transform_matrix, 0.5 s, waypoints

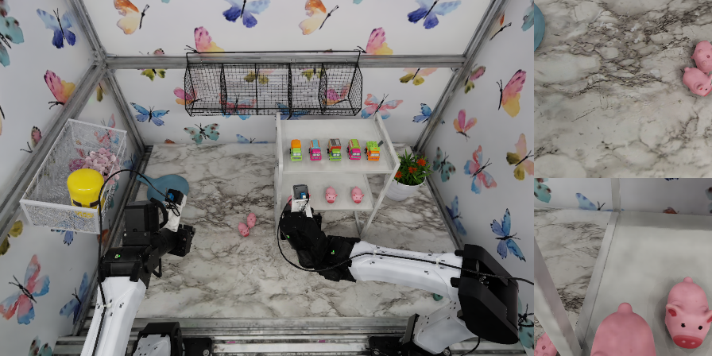R 312 -13 213, 93 12 -35, 12 -99 -1, 25. L 252 278 201, 68 -19 -71, -26 -97 1, 45. Camera -126 68 872, 63 -1 -77, -1 -100 1
right matrix: 0.352 0.124 0.928 0.312 0.036 -0.992 0.119 -0.013 0.935 -0.009 -0.353 0.213; gripper: 0.025
left matrix: 0.688 -0.259 0.677 0.252 -0.180 -0.966 -0.187 0.278 0.703 0.007 -0.711 0.201; gripper: 0.045

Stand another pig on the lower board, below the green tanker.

right matrix: 0.350 0.119 0.929 0.347 0.031 -0.993 0.116 -0.008 0.936 -0.012 -0.352 0.195; gripper: 0.020
left matrix: 0.688 -0.261 0.678 0.252 -0.180 -0.965 -0.189 0.278 0.703 0.008 -0.711 0.201
